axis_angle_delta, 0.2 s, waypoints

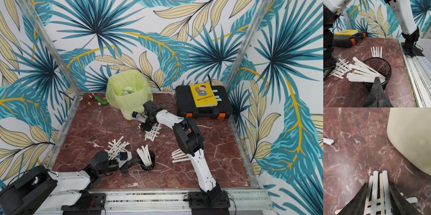R 423 43 14, 16 50 -85, 95 -31 0, 43. L 165 45 106, 25 -94 -21, -97 -25 -3, 0. Camera -95 -62 877, 62 -2 -79, -2 -100 1

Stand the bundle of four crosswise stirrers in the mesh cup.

right position: -0.4 -0.1 -0.4; rotation: -0.69 0.69 0.20 1.2; gripper: 3.3
left position: -0.2 0.4 -1.3; rotation: 0.74 0.67 0.00 3.0
